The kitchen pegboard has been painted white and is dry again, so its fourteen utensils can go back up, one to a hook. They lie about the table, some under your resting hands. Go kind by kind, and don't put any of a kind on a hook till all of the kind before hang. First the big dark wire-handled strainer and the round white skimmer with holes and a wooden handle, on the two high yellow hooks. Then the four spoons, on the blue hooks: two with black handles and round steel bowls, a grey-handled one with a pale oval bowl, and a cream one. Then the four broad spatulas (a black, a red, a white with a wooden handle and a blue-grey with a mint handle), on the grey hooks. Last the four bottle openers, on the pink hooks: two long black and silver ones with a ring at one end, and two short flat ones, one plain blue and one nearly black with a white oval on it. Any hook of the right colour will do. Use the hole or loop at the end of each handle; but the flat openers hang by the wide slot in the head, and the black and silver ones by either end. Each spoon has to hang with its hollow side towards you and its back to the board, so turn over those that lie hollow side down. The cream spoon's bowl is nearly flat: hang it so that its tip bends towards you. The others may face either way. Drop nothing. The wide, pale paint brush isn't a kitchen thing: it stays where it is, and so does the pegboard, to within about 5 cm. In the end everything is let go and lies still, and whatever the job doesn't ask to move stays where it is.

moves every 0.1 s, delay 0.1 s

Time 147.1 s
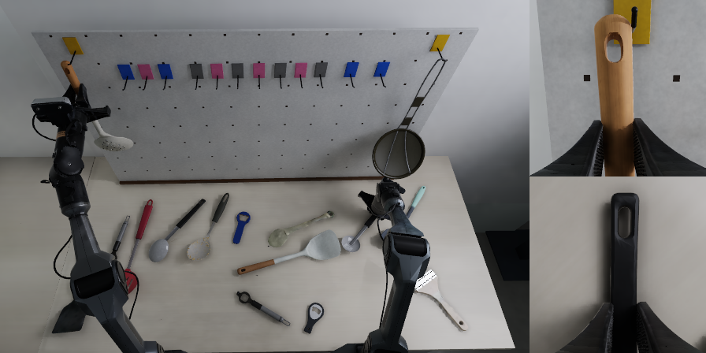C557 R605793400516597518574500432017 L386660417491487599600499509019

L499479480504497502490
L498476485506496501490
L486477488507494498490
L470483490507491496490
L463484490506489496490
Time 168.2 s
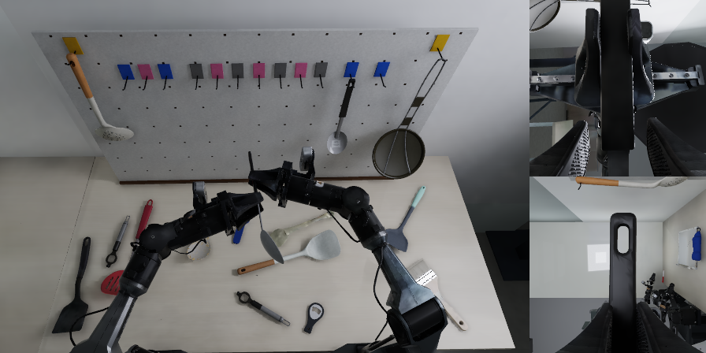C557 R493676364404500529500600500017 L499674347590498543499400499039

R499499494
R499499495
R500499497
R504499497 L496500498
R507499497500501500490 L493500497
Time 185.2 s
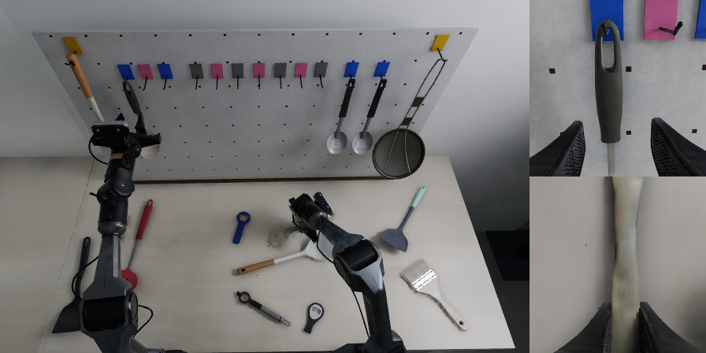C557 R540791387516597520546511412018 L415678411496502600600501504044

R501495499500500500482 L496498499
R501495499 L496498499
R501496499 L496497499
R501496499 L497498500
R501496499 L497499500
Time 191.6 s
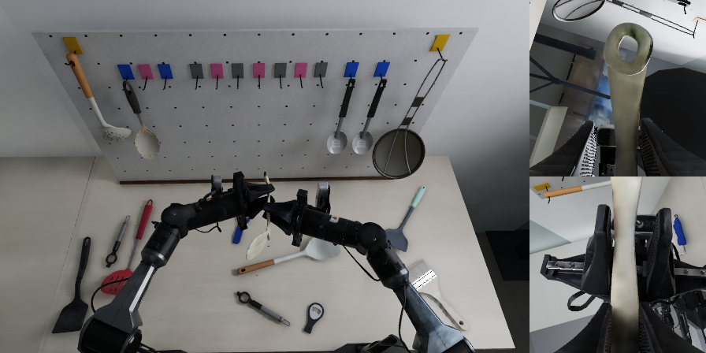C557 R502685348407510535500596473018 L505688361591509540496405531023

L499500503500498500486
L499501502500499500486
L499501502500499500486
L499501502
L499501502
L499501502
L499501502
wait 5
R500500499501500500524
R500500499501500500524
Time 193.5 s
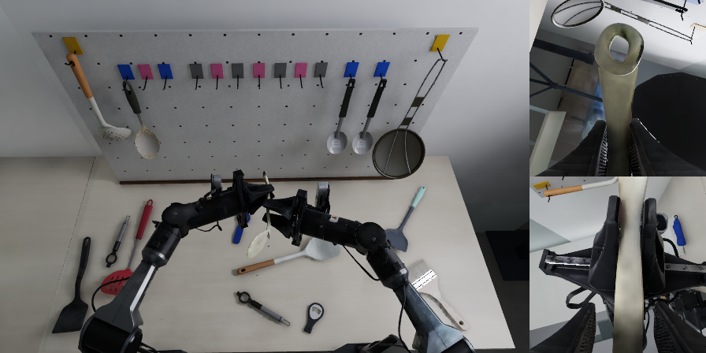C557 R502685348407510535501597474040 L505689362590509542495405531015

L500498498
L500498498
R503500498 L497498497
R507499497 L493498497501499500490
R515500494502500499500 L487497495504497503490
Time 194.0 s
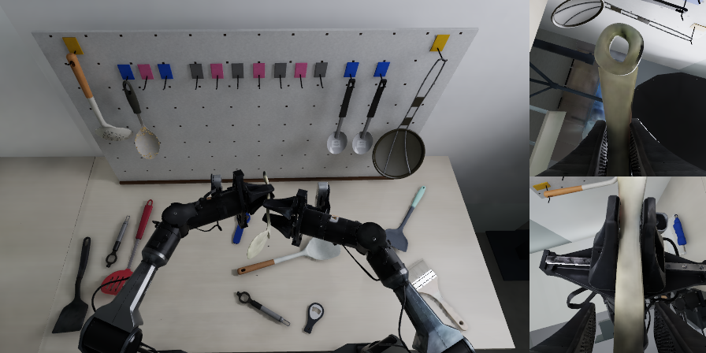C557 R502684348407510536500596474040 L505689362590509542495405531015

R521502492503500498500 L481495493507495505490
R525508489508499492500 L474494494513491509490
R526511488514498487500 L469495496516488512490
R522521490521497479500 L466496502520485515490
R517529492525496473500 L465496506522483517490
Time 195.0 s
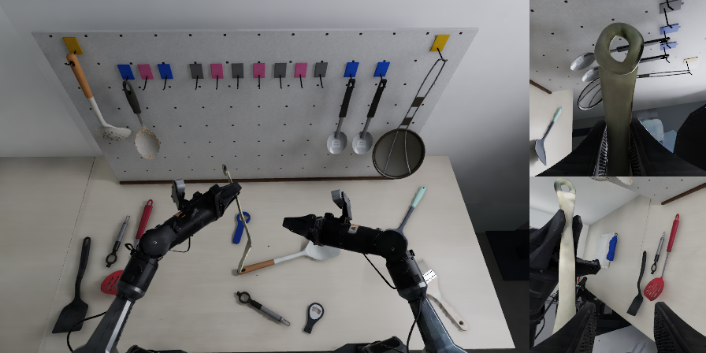C557 R515699345414537535547584527040 L481684363566512574528405490015

R491567508516478466500 L459491520522481520490
R490567508514475467500 L458490522522480521490
R490566508514474468500 L458489524521480521490
R489565507513472470500 L458489526520480522490
R489565507512470471500 L459489526519480523490
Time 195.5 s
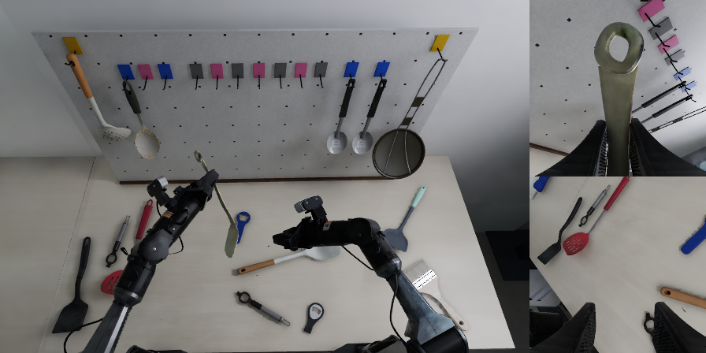C557 R510721348426564521562554557040 L468681370545506589554419478015

R489565508511469472500 L460490529518480524490
R489564508511467472500 L462493531516480525490
R489563507511466473500 L464493532515480526490
R490562506510465474500 L465491532514479527490
R491560506510464475500 L467489532513479527490
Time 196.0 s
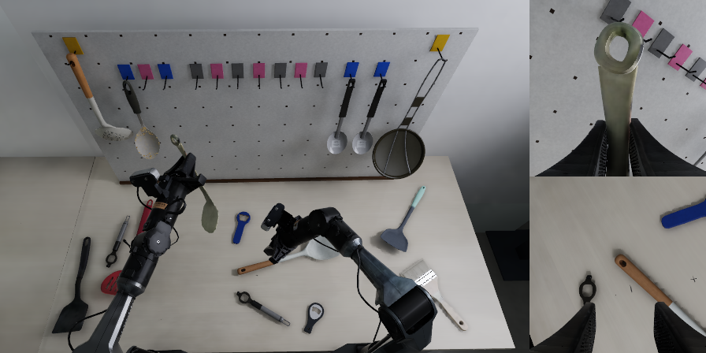C557 R503748351450587504540519590040 L453678382519495598585452481015

R492558506510463475500 L467488532513479526490
R493556505510462476500 L470488533513480526490
R494555504509462477500 L473488533513481526490
R496549503507467479500 L478488535512483524490
R498544503505471482500 L481488536511485521490
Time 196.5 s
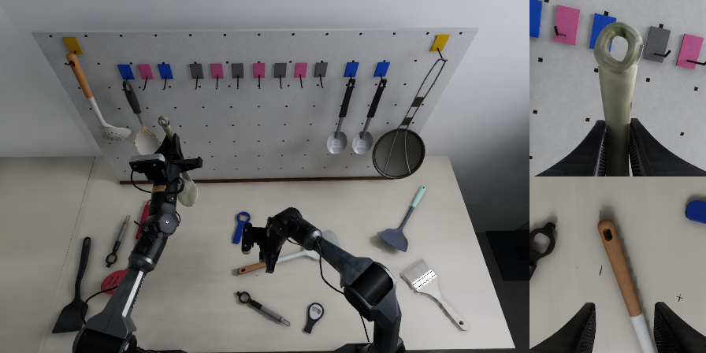C557 R498769352474597499498500600040 L443676394499485599598482498015

R500534502503480486500 L486489536509489516490
R501526501501486490500 L489490534507492512490
R503516499500492493500 L492492527505495507490
R503509498499496496500 L495492520504497504490
R503506498499497497500 L496493512503498502490
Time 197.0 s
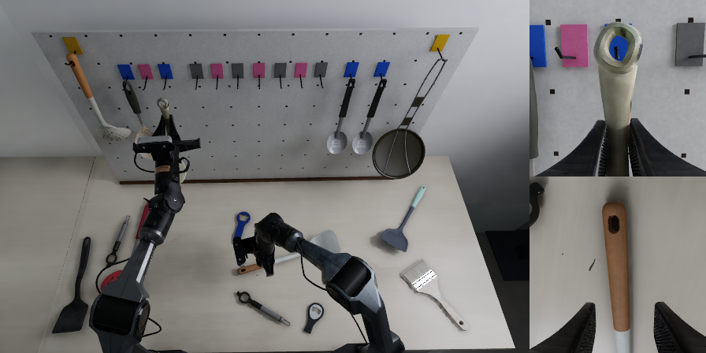C557 R497779352487599499476498597040 L439676409491478597600499509015

R503505498499498497500 L497493506503499502490
R503505498499498497500 L497493503502499502490
R504505498499498497500 L498494501
R503505498499498497500 L499495500
R502503499 L499496500
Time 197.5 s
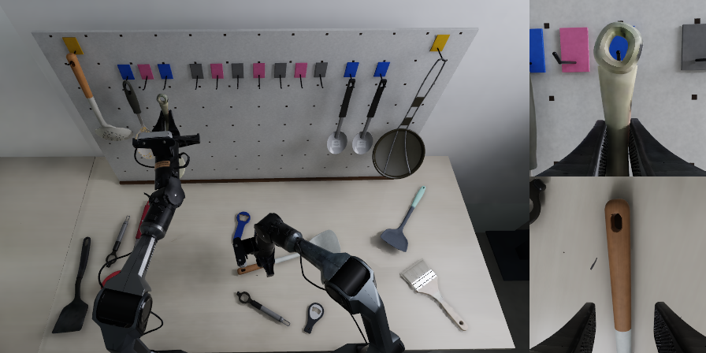C557 R497780352489599498475499597040 L438675411491477597600500509015

L499496500
L499496500
L499497500
hold
hold
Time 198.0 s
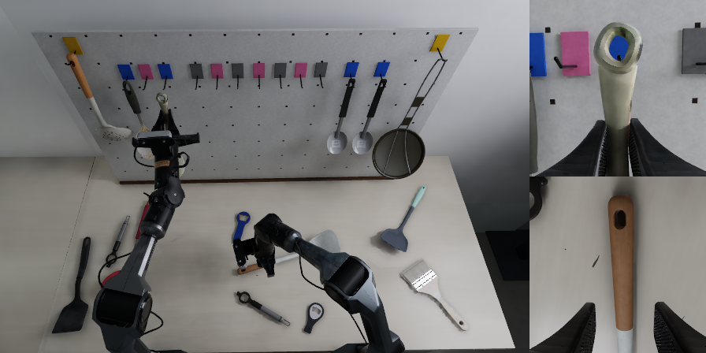C557 R497781352490599498474500597040 L438674411491476597600500510015

hold
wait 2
L499500503
L499501507
L499502512
L500503514
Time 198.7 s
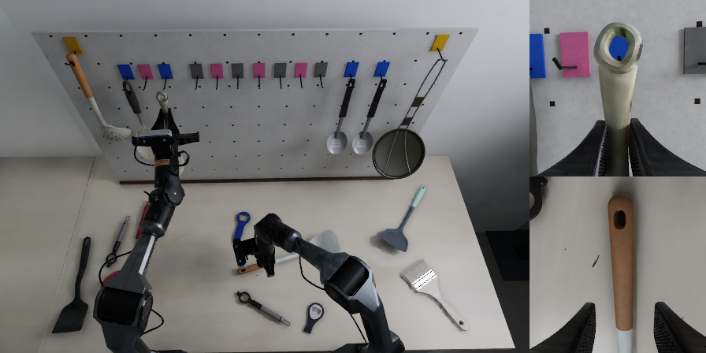C557 R497781352490599498474500597040 L438674412491475596599501510015

L500503514
L501504512
L501503507
L502502503
L502502501
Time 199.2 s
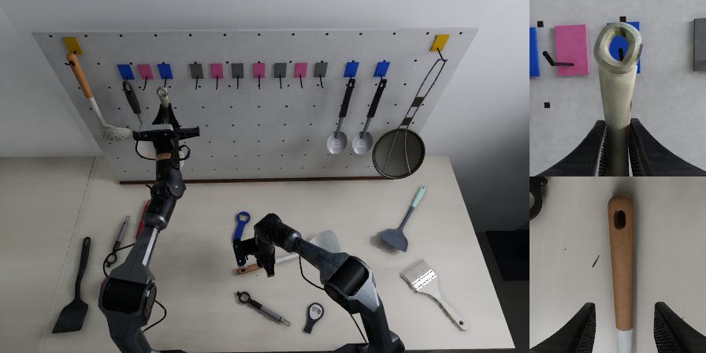C557 R497781352490599498474500597040 L437675417490475596599502511015

L502501501
L502502501
L502502501
L501502500
hold
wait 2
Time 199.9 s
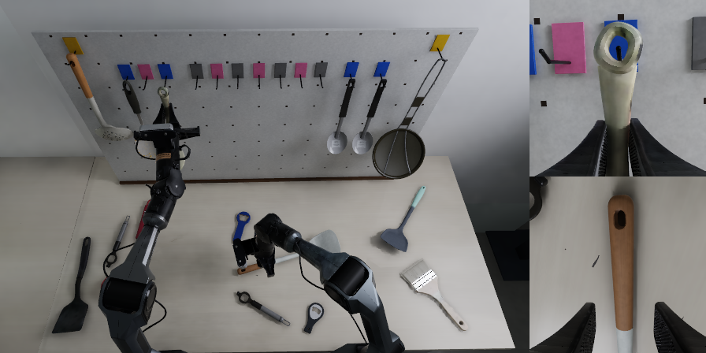C557 R497781352490599498474500597040 L437675417491476596599501510015

hold
R500506500 L500500502
R500511500500499500500 L499500504
R499524500500498500500 L499500507
R499534500500497500500 L499500508
R498537500 L500501509
R497533500 L500501509
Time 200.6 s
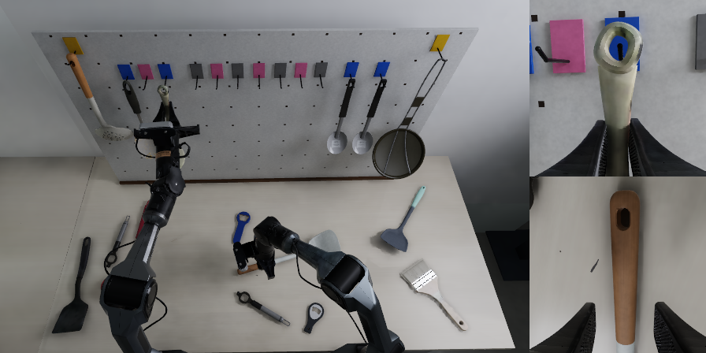C557 R498789351492600497471501596040 L437675419491476597600501510015

R497523500 L500502510
R498514500 L499502511
R499507500 L499502512
R499504499 L499502513
R500503499500500501460 L500502510
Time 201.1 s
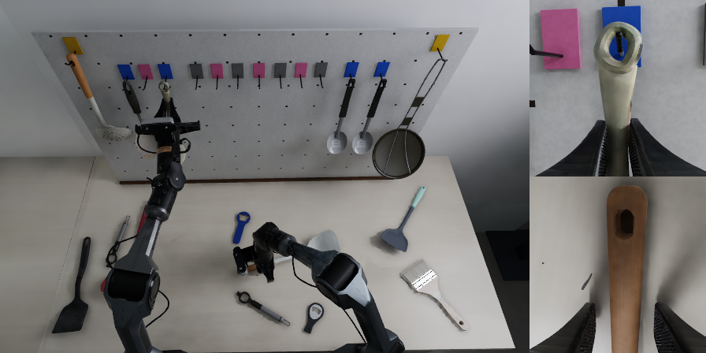C557 R497795352492600497470500596040 L437676424491476597600501510015

R500503499500500501460 L500503506
R500503499500501501475 L500502503
R500503499500501501481
R500500499500501501481
R500496499500501501481
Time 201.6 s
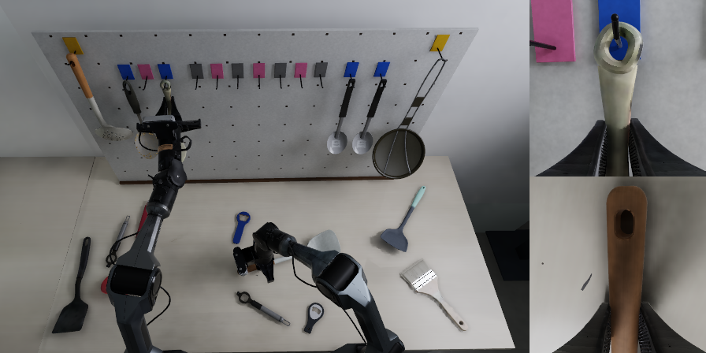C557 R497795352491600498470500595019 L437677426491476597600501510015

R500496499
R500497499
R500497499
R500497499
R500497499
R500497499
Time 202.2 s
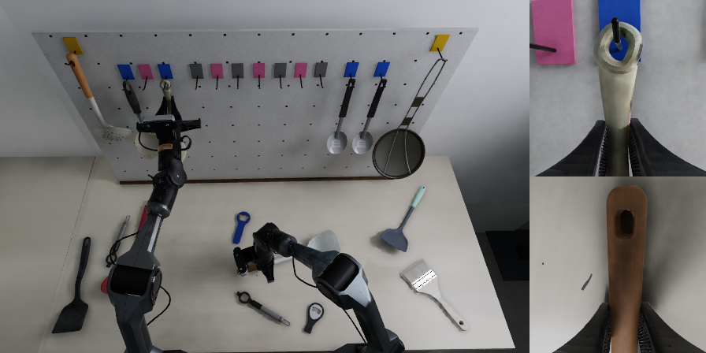C557 R497795351491600498470499595019 L437677426491476597600501510015

R500498500
R500498500
R500498500
R499498500
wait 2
R500499502
R500499502
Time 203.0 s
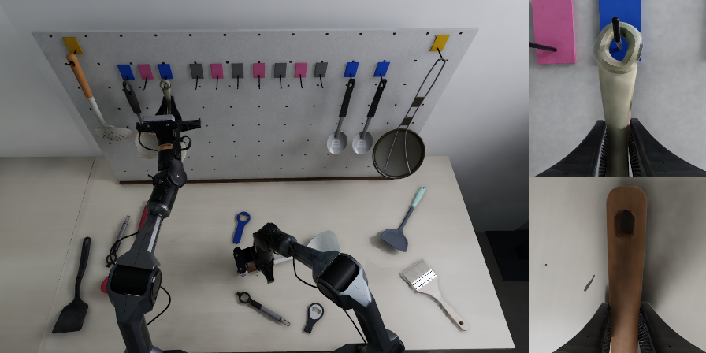C557 R497794351490599497470500596019 L437677426491476597600501510015

hold
hold
R500495501 L500500500500500501520
R500491501 L500500500500500501520
R501479501503502501490 L500500500500500500515
R503468500506504502490
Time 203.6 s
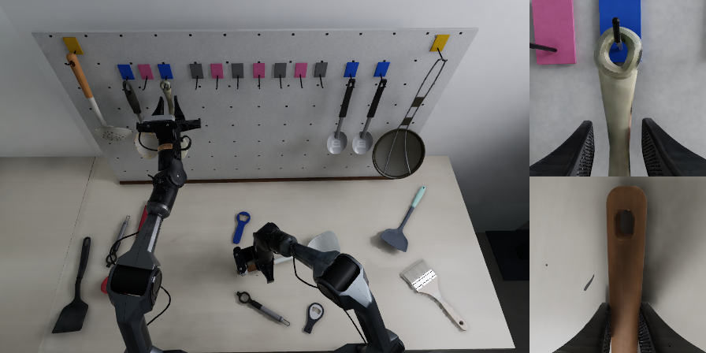C557 R497793351490599498471499596019 L437677426491476597600501510033

R505454502510508504490 L500501497
R509447502513511505490 L500501493
R510442506517515507490 L501502485
R511439509519518509490 L502502476
R509438515521519513490 L500504466498501502500
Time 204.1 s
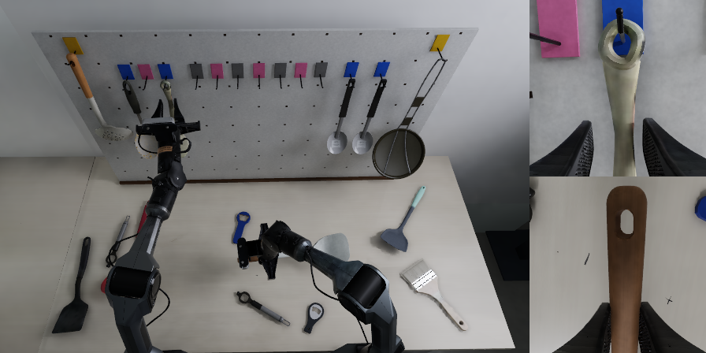C557 R499772352482597515489483598019 L436679424490477597599502511034

R508438518521519515490 L499507460495503504500
R508438521520519517490 L493516457489504506500
R508438523519518519490 L485525456484504508500
R507437525519518520490 L472539459477503509500
R507436527518518521490 L463549461473502510500
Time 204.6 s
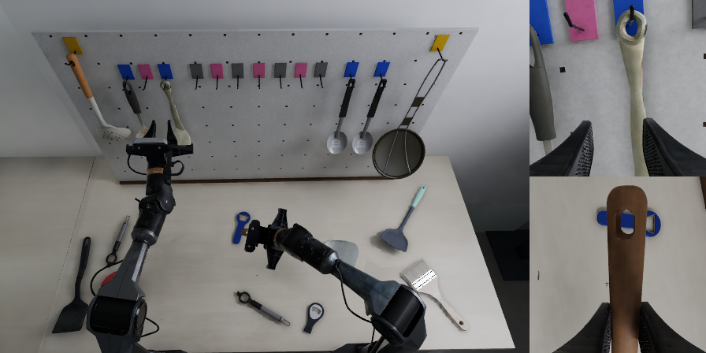C557 R502746359470584545524461589019 L432683407494488599599509507034

R508435530518518522490 L457556463471500510506
R509433533517517523490 L454560463471499508506
R508430536518516524490 L452562464472497506500
R507427537518516525490 L450563465472496504500
R507427538518515526490 L450563466472495502500
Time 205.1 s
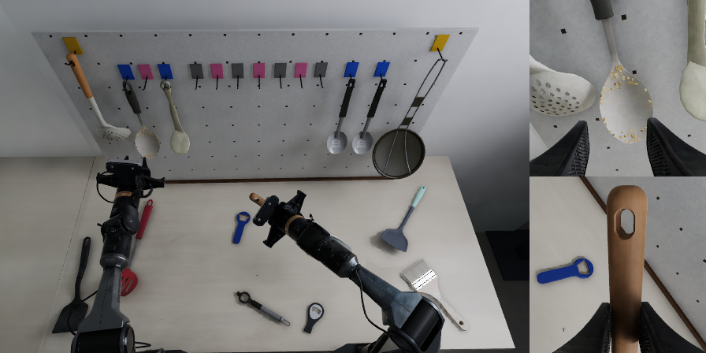C557 R506719372462559571562459567019 L410707391489528595598521505039

R507427538517515527490 L450563467472495500500
R507428540517513528490 L450563467472495498500
R507430542516512528490 L450564468471494496500
R505438546515511527490 L450568470470494494505
R504444548514510527490 L451568471469494493505
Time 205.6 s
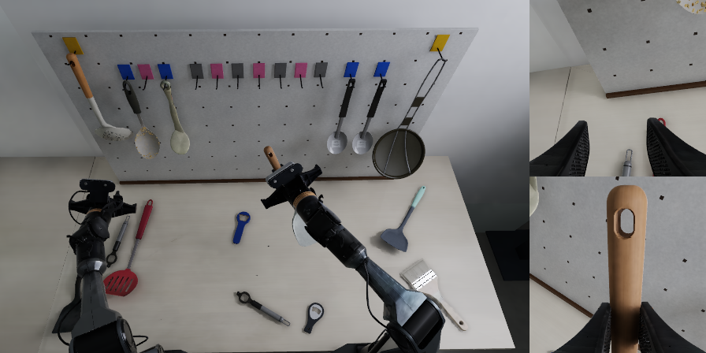C557 R510691388462528588588480544019 L388731378482562577598521505041

R503453550513508524490 L452565472469494492500
R502459551512506522490 L453563473470493491500
R500470548510504515490 L456562473470494490500
R499478544508502510490 L458561474470495490500
R498486534506501504490 L463559476470496490500
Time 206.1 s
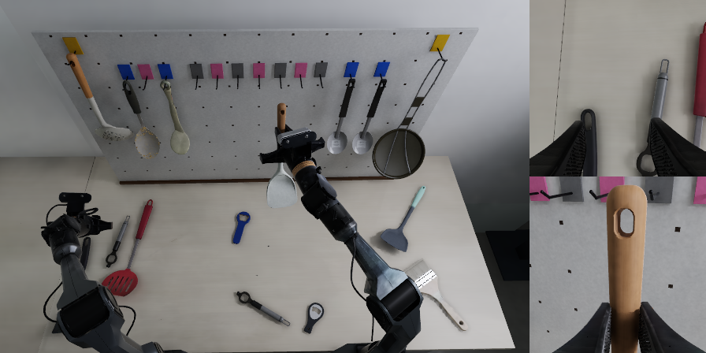C557 R512678406467508594594503533019 L368754370485586548599514507043

R498491526505500501490 L467558477470497491500
R498494516504499499490 L475551480474498492505
R498495511503499498490 L481544483477498493505
R498495507503499498490 L489532487484498494500
R498494504503499499490 L494524490489498495500
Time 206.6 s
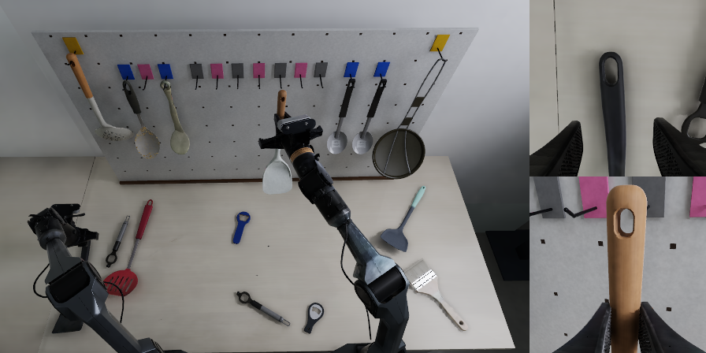C557 R512677414468506595595506532019 L355775363493599515600506507048

R499495503503499499490 L499514492493499497500
R500496503503499498490 L501507494496499498500
R500496503503499498490 L502503494497499498500
R500495503503499498490 L502502495497499499500
R499496502503499499490 L503502495497499498500
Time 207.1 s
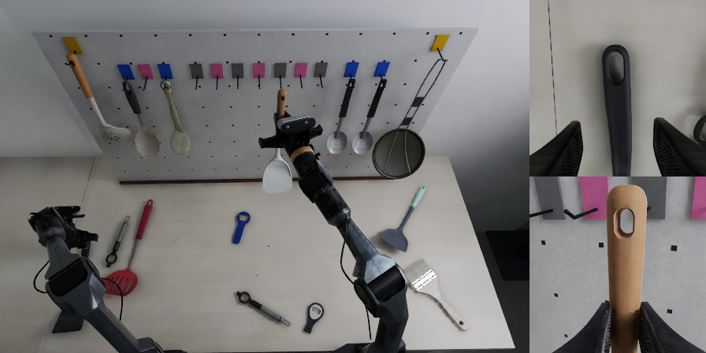C557 R512677415467505594594505532019 L353779363495599510600504507048

R499497501 L503503495497499498500
R499498501 L503503496
L502502497
hold
hold
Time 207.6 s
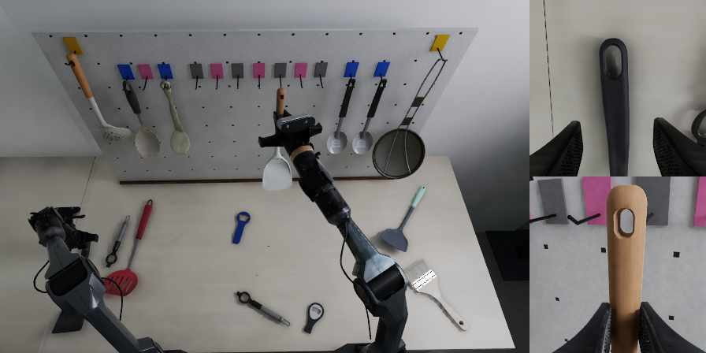C557 R511676415466504594594505533019 L354780362497600508600503508048

hold
hold
hold
R501500503
R501501506
R501501509
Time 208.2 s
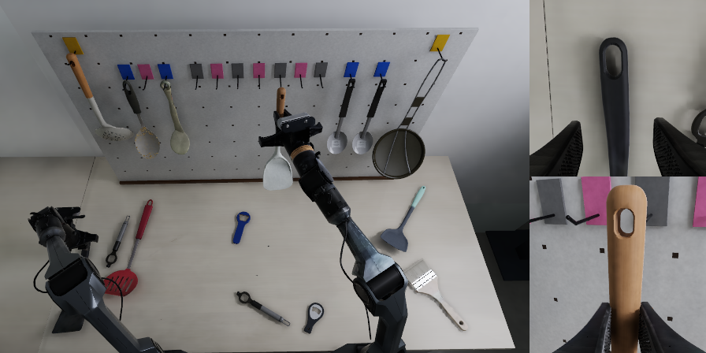C557 R512676416467503594594504533019 L354780362497600508600503508048

R500503510
R500503506
R499502503
R499501500
hold
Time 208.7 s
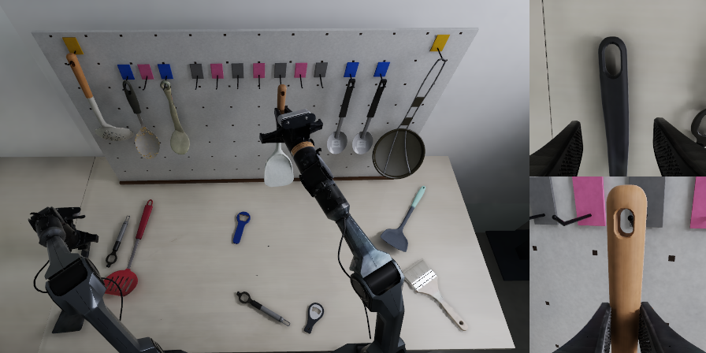C557 R512676419467503594594504533019 L354780362497600508600503508048

hold
hold
R500501500 L500505501
R500501501500500499490 L499512501500499500500
R500501503 L498524501
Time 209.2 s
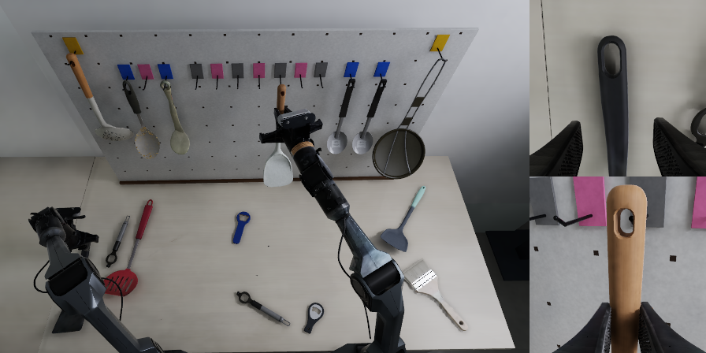C557 R512677418466503594594504533019 L354781361497600507600502508048

R501501504 L497534502501498500500
R501502507 L496535504
R501503509 L496531505
R500503511 L496520505502499502496
R500504511 L497512504
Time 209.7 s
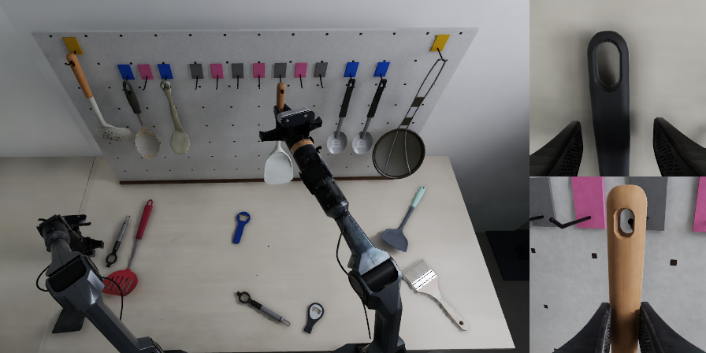C557 R511676421466502594594503534019 L354794361498600506600501510047

R501504512 L497505504
R501504513 L497502503
R502505515 L497502503501500501460
R501505515 L497502503501500501460
R501507512 L498502503501500501471
